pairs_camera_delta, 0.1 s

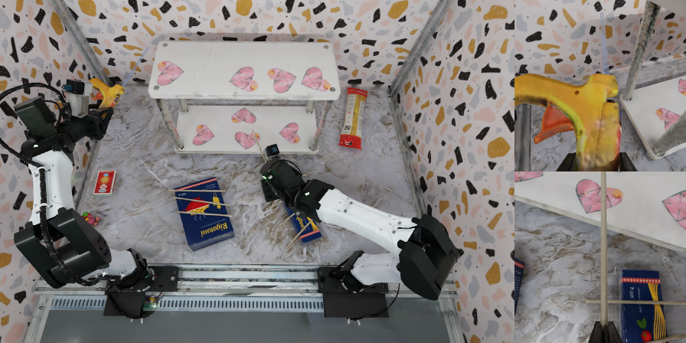R 44 17 890, -25 -25 94, 94 -29 17, 4. L -419 -168 828, 30 -59 75, 95 28 -15, 33. Camera 946, 1 -46 -89

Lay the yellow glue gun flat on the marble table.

R: position x=+32 y=-47 z=+26 rotation rx=+1.5 ry=+4.9 rz=+8.6 grip=-4 | L: position x=+1 y=+2 z=+73 rotation rx=+3.2 ry=-6.3 rz=-4.4 grip=-33
